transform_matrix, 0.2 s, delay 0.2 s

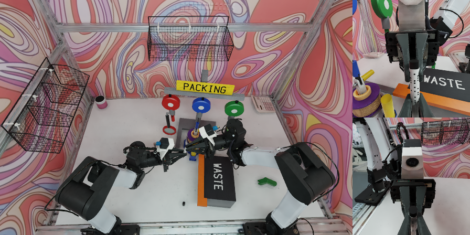R 260 12 218, -18 98 -1, 98 18 -2, 9. L 256 29 184, 18 -98 -1, -98 -18 2, 9. Camera -114 67 872, 63 -1 -78, -2 -100 0
right matrix: 0.020 0.983 -0.181 0.260 0.016 0.180 0.983 0.012 1.000 -0.022 -0.012 0.218; gripper: 0.009
left matrix: 0.021 -0.983 0.182 0.256 -0.004 -0.182 -0.983 0.029 1.000 0.020 -0.008 0.184; gripper: 0.009

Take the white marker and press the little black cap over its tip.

right matrix: 0.024 0.983 -0.179 0.260 0.012 0.179 0.984 0.012 1.000 -0.026 -0.007 0.219; gripper: 0.034
left matrix: 0.010 -0.983 0.184 0.257 -0.001 -0.184 -0.983 0.029 1.000 0.010 -0.003 0.186; gripper: 0.000
